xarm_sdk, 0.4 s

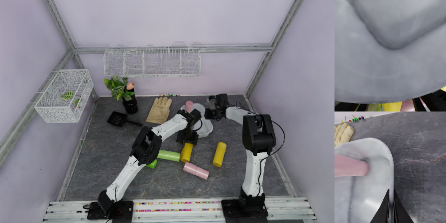R 524 -211 49, 51 32 -80, 18 -95 -27, 4. L 329 -80 27, -9 -19 -98, -31 -93 21, 70. Camera -124 51 872, 64 -1 -77, -1 -100 0
right.set_servo_cartesian([524.0, -211.1, 49.0, -161.4, -32.5, 0.4])
right.set_gripper_position(40)
left.set_servo_cartesian([328.5, -79.9, 27.2, 168.0, 1.2, -18.9])
left.set_gripper_position(651)

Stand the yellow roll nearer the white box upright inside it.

right.set_servo_cartesian([524.5, -208.6, 49.1, -161.5, -32.6, 0.6])
right.set_gripper_position(0)
left.set_servo_cartesian([327.8, -83.4, 20.9, 167.7, 0.7, -19.2])
left.set_gripper_position(673)
